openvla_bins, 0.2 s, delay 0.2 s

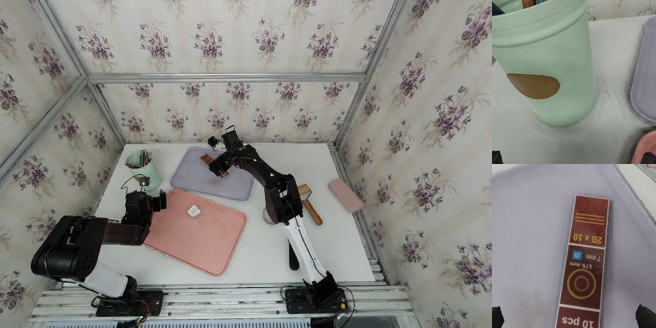R -125 -4 1036, -53 15 83, 63 -59 51, 88. L -399 117 931, -24 -45 86, 96 0 27, 90. Camera 878, 1 -65 -76

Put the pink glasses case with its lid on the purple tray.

128 128 128 128 128 128 254 128 128 128 128 128 128 255
